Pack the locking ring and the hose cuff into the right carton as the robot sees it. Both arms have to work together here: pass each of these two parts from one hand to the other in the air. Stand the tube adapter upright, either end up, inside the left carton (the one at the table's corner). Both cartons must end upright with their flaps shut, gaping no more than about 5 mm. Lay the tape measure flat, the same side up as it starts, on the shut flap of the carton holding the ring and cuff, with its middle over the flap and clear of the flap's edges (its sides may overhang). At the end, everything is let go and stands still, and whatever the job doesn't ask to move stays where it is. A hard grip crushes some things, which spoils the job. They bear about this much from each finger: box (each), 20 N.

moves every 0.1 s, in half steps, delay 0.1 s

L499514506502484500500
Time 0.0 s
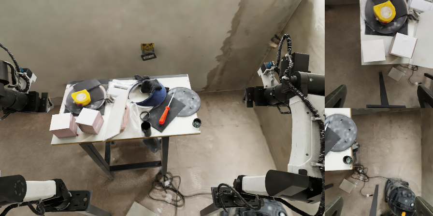C556 R592643354497588548600501504094 L391645347500590545600498505094

L497528514504468501500
L496540520506452501500
L493532521511444505500
L487524524517440506500
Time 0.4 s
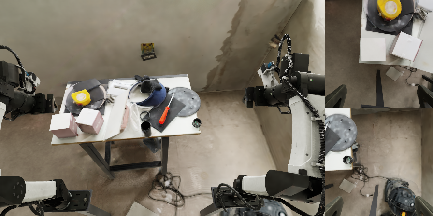C556 R592643354497588548600501504094 L392652349496591541599497517094

L482520525519436506500
L480522526519434506500
L480522526519434506500
L480524526517434506500
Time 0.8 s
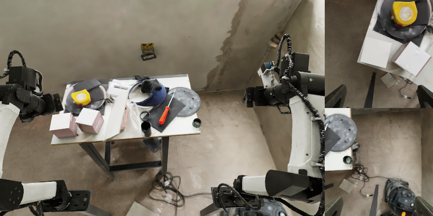C556 R592643354497588548600501504094 L391658351483590541591499542094

L480528526517434506500
L480534526515434507500
L480542526511434506500
L480542524511432506500
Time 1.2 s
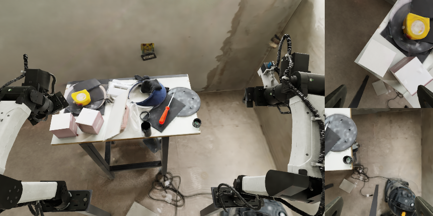C556 R592643354497588548600501504094 L391665355469587537573497568094

L481542522511434506500
L482542519512434509500
L482542517510434508500
L482542515510434508500
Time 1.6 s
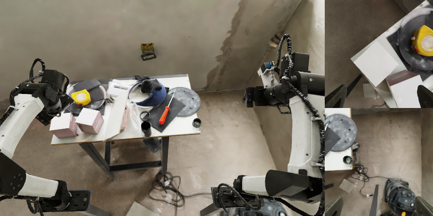C556 R592643354497588548600501504094 L390672359458586529551495586094

L482540515510436510500
L482534515510436510500
L484528515512438511500
L485524511512452511500
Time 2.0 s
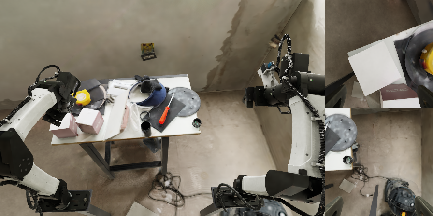C556 R592643354497588548600501504094 L389681363451585518523493597094

L488522499506466510500
L489518495504478511500
L489518495502486511500
L489522494498490510500
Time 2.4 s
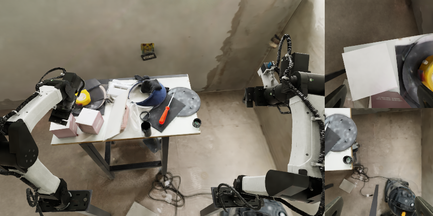C556 R592643354497588548600501504094 L389684364448584515510489599094

L490524492496492509500
L490526490494494509500
L490526490494494511500
L490524490494494511500
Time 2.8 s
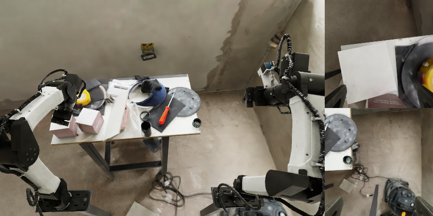C556 R592643354497588548600501504094 L389687364448584514507488599094

L490518490494496511500
L490512488494496511500
L491508486494498511500
L491506486492498510500
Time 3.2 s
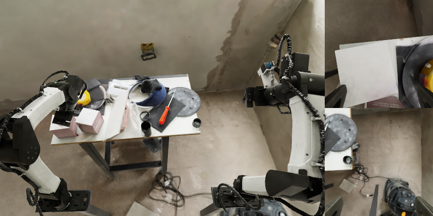C556 R592643354497588548600501504094 L389689365448584514506487599094

L491506486492498510500
L491506486492498510500
L491506486492498508500
L493504486492500507500
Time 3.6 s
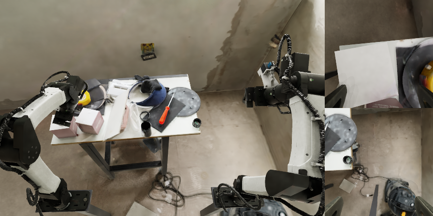C556 R592643354497588548600501504094 L388689365445583513506488599094

L495502487493500503500
L496500489
L500500490
L500500492
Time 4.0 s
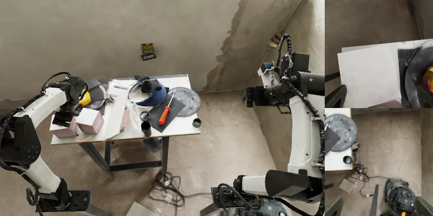C556 R592643354497588548600501504094 L388690364444582512506490599094

L499500496
hold
hold
hold
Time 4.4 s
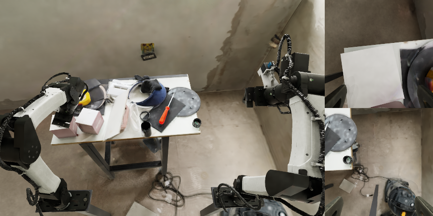C556 R592643354497588548600501504094 L388690363444582511506491599094

hold
L502500492
L506500483
L505498485
L504494491
L504490499504500499500
L504496499
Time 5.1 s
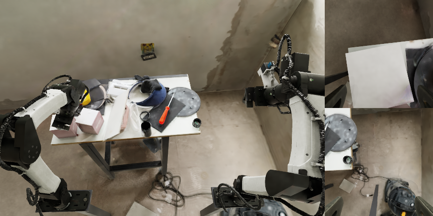C556 R592643354497588548600501504094 L387692360444582508506495600094

L506500501502500498500
L506504501500500500500
L505506503
L505510503498500500500
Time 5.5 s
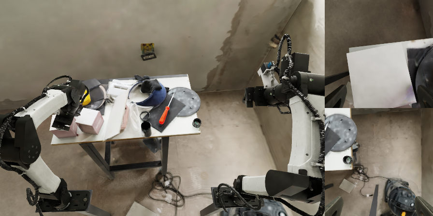C556 R592643354497588548600501504094 L388692360444582508506495600094

L503514503
L503514503
L503508505
L503504505
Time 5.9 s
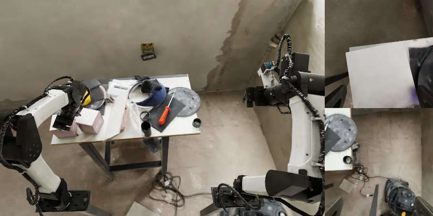C556 R592643354497588548600501504094 L388694360444582506506497600094

L503504505
L503504505
L503504505
L503504505
L503504505
L503502505
L503502505
L503500505
L503500505
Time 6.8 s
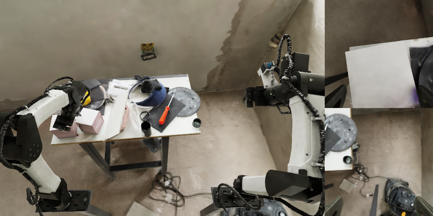C556 R592643354497588548600501504094 L388694360444582506506497600094

L501500504
hold
hold
L500500500498500500495
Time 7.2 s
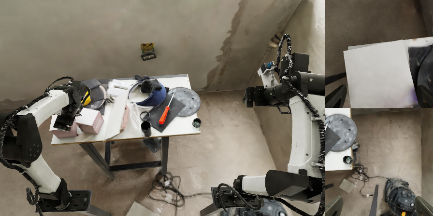C556 R592643354497588548600501504094 L388694360444582507506496600094

L500500500498500500495
L500498500498500500494
L500496500500500500494
L500496500500500500495
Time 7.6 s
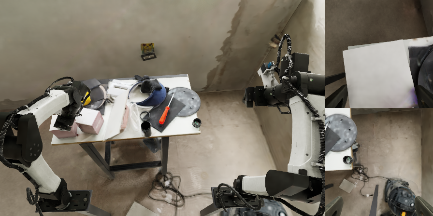C556 R592643354497588548600501504094 L388694360444582506506497600089

L500496500500500500495
L500496500500500500507
hold
L500492500501500496500
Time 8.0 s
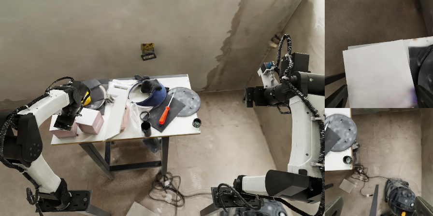C556 R592643354497588548600501504094 L388694360444582506506497600089

L502488500500500492500
L502480500501500484500
L504472501503500476500
L500468498505502468500
L501464496506502462500
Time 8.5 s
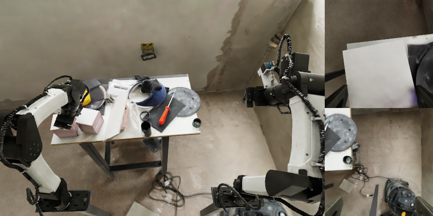C556 R592643354497588548600501504094 L388694361450586506505496600089

L503460495507504457500
L505458495510504453500
L505456495511506449500
L508456493511508447500
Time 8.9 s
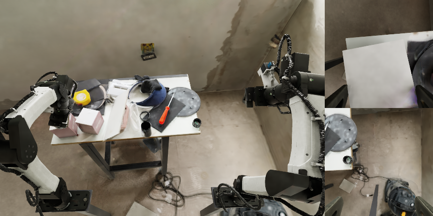C556 R592643354497588548600501504094 L386691361468594508501492600089

L508456493511508447500
L510458494511510447500
L515464495510510461500
L519470496510510473500
